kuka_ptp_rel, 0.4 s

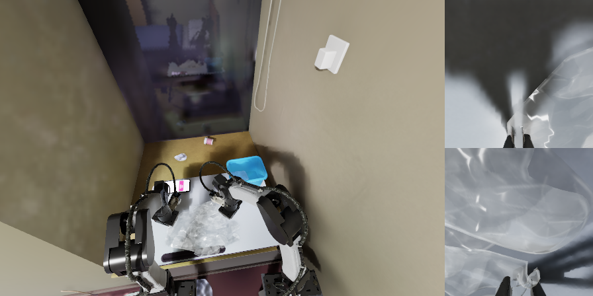R joints 35 115 75 -51 -3 -15, 284 -24 17, -5 2 -100, 75 -65 -5, 18. L joints 6 98 51 -44 1 28, 264 254 16, -1 -2 -100, -38 -93 3, 8. Camera -56 29 877, 66 -4 -75, -6 -100 0

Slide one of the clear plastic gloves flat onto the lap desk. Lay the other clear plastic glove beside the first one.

R: PTP_REL {A1 -1.85, A2 1.14, A3 2.38, A4 -1.07, A5 0.23, A6 -23.03}
R: GRIP(0.0)
L: PTP_REL {A1 18.31, A2 -14.28, A3 -12.75, A4 -1.33, A5 0.08, A6 -14.26}
L: GRIP(0.0)
